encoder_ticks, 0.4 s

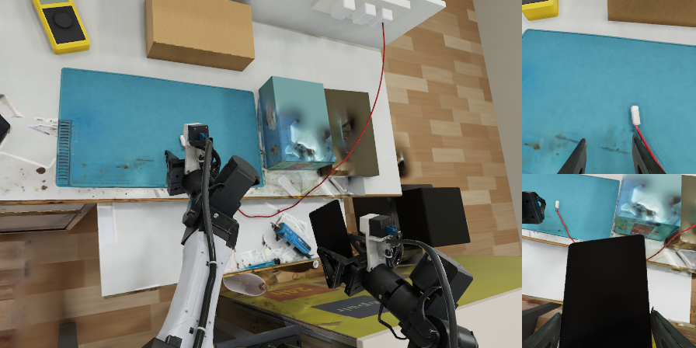R joints -24 65 75 -69 -21 -28, 258 -252 219, 60 13 -79, 19 -98 -2, 78. L joints -33 115 81 -18 -31 -30, 472 6 56, 73 15 -66, 17 -98 -4, 39. Camera 298 209 782, 16 -47 -87, -9 -88 46
1774,2783,2905,1257,1813,1726,78,1674,3356,2972,1847,1692,1703,39

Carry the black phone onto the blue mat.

1772,2770,2906,1258,1801,1721,37,1655,3454,3071,1857,1658,1676,38
